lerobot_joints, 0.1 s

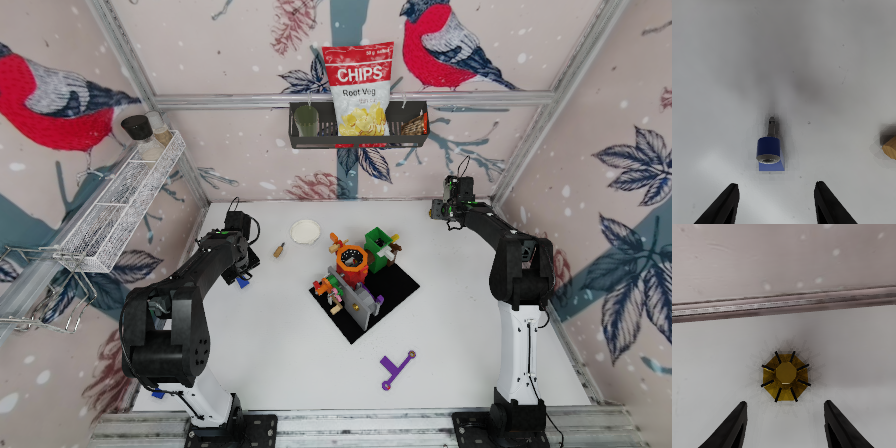R joints 0 138 113 -19 4 3, 635 -320 66, 70 -7 -71, -10 -100 -1, 55. L joints 0 100 71 -42 -15 -40, 386 352 81, 30 26 -92, 67 -74 1, 53. Camera -51 62 798, 65 0 -76, -1 -100 -1
{"right_j1.pos": -0.3, "right_j2.pos": 137.8, "right_j3.pos": 113.0, "right_j4.pos": -19.4, "right_j5.pos": 4.3, "right_j6.pos": 3.2, "right_grip.pos": 62, "left_j1.pos": -0.1, "left_j2.pos": 100.5, "left_j3.pos": 71.5, "left_j4.pos": -42.4, "left_j5.pos": -14.7, "left_j6.pos": -40.3, "left_grip.pos": 59}

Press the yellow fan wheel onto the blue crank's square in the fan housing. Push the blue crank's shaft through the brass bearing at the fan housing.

{"right_j1.pos": -0.3, "right_j2.pos": 137.9, "right_j3.pos": 113.0, "right_j4.pos": -19.3, "right_j5.pos": 4.3, "right_j6.pos": 3.2, "right_grip.pos": 63, "left_j1.pos": 0.5, "left_j2.pos": 100.1, "left_j3.pos": 71.3, "left_j4.pos": -43.6, "left_j5.pos": -14.7, "left_j6.pos": -40.2, "left_grip.pos": 60}
